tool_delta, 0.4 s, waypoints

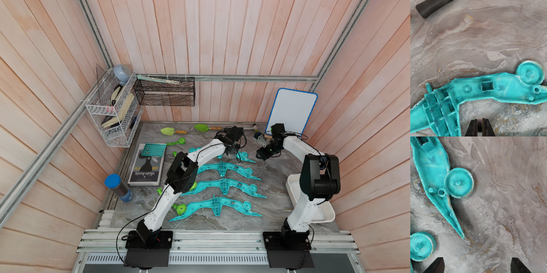R 333 795 548, -22 92 31, 80 -1 60, 57. L 161 785 586, 25 80 54, 86 7 -50, 4. Camera 886, 1 76 65, 100 -1 0

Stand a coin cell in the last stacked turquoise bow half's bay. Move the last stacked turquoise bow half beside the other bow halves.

R502498497501501499501 L492509539507504490496
